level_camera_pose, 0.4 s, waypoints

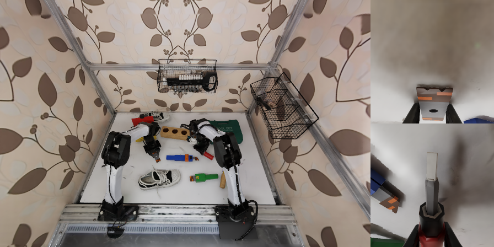R 108 871 470, 17 97 -16, 60 2 80, 29. L -211 898 465, 12 97 -22, 88 0 48, 29. Camera 912, -1 77 63, 100 1 0
R527718367517597484560502580029 L447724366512597478588500548029

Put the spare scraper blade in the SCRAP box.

R526713369516598488560500580000 L447719366512597477588500548000
